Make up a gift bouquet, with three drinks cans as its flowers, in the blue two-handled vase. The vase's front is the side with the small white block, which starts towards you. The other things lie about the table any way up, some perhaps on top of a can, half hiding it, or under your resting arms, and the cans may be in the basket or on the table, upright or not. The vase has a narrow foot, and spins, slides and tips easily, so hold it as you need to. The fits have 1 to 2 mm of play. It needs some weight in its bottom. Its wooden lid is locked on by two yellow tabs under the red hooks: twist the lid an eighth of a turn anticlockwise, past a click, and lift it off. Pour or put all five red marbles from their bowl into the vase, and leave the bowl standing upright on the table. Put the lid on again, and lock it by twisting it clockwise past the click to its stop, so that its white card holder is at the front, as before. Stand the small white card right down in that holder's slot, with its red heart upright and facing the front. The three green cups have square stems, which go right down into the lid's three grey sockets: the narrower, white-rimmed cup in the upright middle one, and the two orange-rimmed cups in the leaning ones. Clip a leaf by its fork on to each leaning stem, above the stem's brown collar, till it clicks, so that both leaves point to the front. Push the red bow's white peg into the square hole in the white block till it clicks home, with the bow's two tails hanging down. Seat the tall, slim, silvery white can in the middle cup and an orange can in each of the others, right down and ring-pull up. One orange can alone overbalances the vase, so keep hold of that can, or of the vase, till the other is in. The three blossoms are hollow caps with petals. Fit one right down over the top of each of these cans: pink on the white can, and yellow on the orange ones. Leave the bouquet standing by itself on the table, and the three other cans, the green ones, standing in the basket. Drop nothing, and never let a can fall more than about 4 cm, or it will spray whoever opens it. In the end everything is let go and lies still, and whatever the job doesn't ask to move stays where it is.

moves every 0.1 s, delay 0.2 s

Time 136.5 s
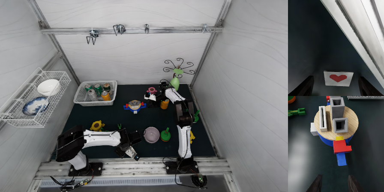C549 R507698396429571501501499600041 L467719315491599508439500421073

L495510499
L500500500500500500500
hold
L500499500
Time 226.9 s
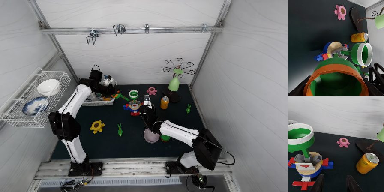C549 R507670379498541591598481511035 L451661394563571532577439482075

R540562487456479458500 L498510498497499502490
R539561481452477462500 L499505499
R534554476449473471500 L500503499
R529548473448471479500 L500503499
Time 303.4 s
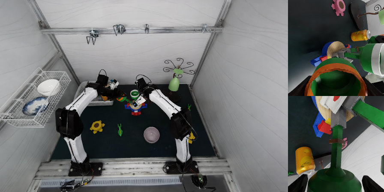C549 R506675399507580560439456566087 L458672396567569527574436478075

R503495500 L500500500500500500513
R502495500 L503496501
R501495500 L503492502503501498500
R501495500 L503493502503501498500
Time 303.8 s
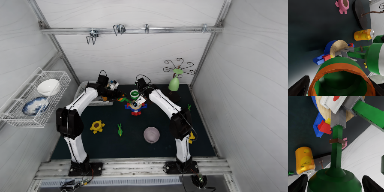C549 R506675399507580560439456566087 L457674395565571527576438481088

R501488495 L498484500504501497500
R501482490 L494476498505502497500
R502477486 L490471495505502497500
R501474484 L486467493504502497500
R499473481 L482462492505501497500
R499473479 L481458492506500497500
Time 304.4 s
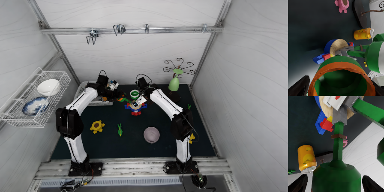C549 R507670396506580560439455566087 L456674395566571525575437480088

R505475483499502500500 L482466485503496498500
R510476487498504501500 L483474479499492499500
R519484494497508502500 L488485471496489500490
R524491499495510503500 L492495466493486501490
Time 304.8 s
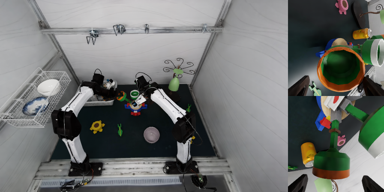C549 R506662392505580560440454566087 L451667392566570527575437481088

R533498507496512502500 L491504462490481503480
R537500514498512501500 L489507461488477505485
R533508518499509498500 L487515459487473510483
R528511519501506497500 L483523460486469514490
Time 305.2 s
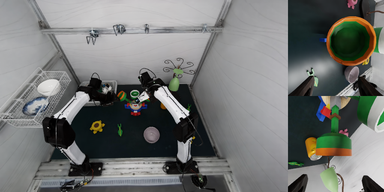C549 R515658393510581558450454573087 L448671378559577526579439502064

R519513516501503496500 L484535463486471521494
R514515513501501495500 L485543467487473526500
R507509510501499495500 L490544474492483531500
R504505508501499496500 L493542478495491534500
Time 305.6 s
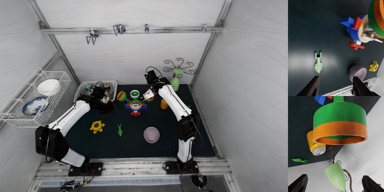C549 R523661397515581557454454576087 L447682364538590523585457529054

R502502506501499497500 L498535488499500531500
R502503505501499497500 L500532494501505528500
R502503505 L498526498502506522500
R502503505 L498521501503506516500
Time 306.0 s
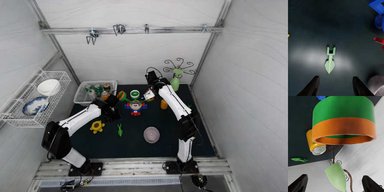C549 R523662398515580558454455576088 L450696357510598518595485528054

R502504504 L495517504503503511500
R501504503 L494515505502502507500
R501504502 L494511505502501505500
R500504501 L495507504502500503500
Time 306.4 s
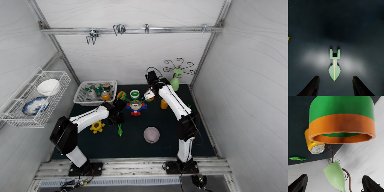C549 R524661399516579559452454575088 L451702356500599517597496523054

R500504501 L496503504502500503500
R500504501 L496501503502500502500
R500504500 L496500503502500503500
R499504500 L495500502502500503500
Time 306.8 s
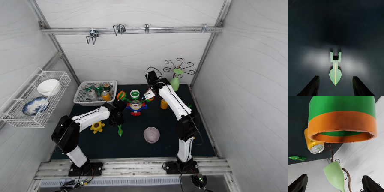C549 R524661399517579559452454575088 L451704357499598517597497522054

R499504500 L495499502501500503500
R499503500 L495500501
L496499501
L497500500
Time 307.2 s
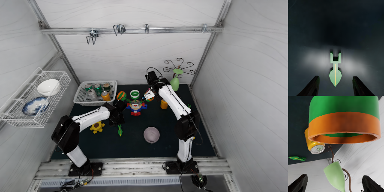C549 R524662399517579558452455575088 L450704357498598518597498522054

L498500500
hold
hold
hold
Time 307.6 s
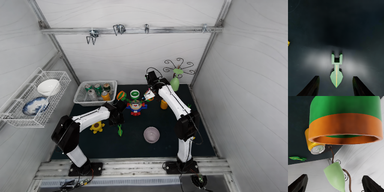C549 R524662399517579558452455575088 L450704358497598519598499522054

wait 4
L500501503502499499500
L500504506
L500512508
L501520509503499499500
L499527508
L498526508
L499521509
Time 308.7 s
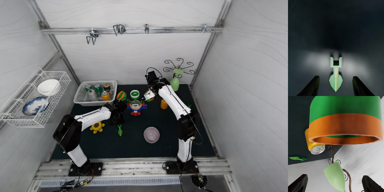C549 R524662399517579558452455575088 L450709358496598519598499522054

L500517510503499499500
L499514508
L498513506
L497512504
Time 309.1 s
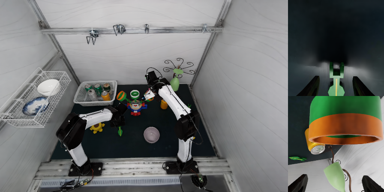C549 R524662399517579558452455575088 L450715359496598519598499522054

L496510503500499500500
L496510503
L496507502
L497505502
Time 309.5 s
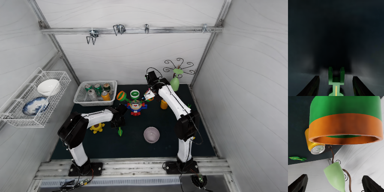C549 R524662399517579558452455575088 L449718360496598519598500522054

L499503501
L500503499
L500503499
L500503499
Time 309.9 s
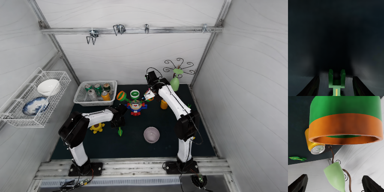C549 R524662399517579558452455575088 L449718360496598519598500522054

L500503499500500499460
L500503500500500499460
L500503499500500500466
L500503499500500500475
L500503499500500500475
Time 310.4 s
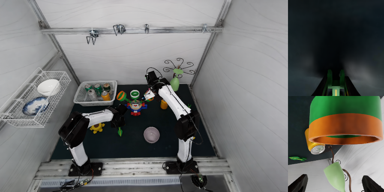C549 R524662399517579558452455575088 L449719360496598519598500522026

L500502500500500500475
L500503500
L500502500
L500502500
L500502500
L499502499
L499502500
L500502500
L500502499
R498497498502502503500 L502494499500498498490
R496496496504505505500 L504486499499497497490
R491491488510510511490 L503477500500494494490
R487483480515513517490 L504468501501492491490
